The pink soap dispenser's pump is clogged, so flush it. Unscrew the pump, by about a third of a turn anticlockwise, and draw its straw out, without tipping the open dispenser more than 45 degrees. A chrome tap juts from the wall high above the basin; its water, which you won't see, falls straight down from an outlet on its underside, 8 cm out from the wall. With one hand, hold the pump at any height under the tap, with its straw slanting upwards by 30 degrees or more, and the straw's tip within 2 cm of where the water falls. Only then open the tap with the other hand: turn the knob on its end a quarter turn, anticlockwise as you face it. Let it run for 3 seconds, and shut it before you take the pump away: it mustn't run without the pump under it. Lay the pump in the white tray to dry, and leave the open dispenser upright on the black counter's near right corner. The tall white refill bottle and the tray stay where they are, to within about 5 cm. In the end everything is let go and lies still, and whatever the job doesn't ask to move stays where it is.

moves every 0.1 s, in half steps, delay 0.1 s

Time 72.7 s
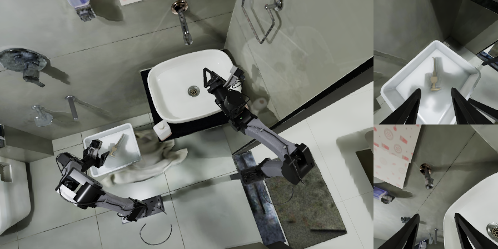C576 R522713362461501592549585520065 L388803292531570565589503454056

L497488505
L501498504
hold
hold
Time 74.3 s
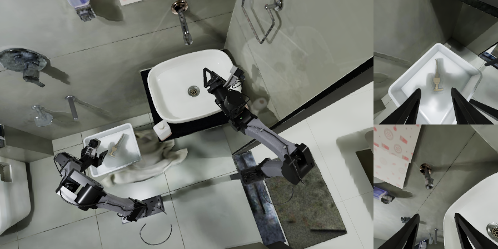C576 R522713362461501592549585520065 L387801293531568566589504454056

done
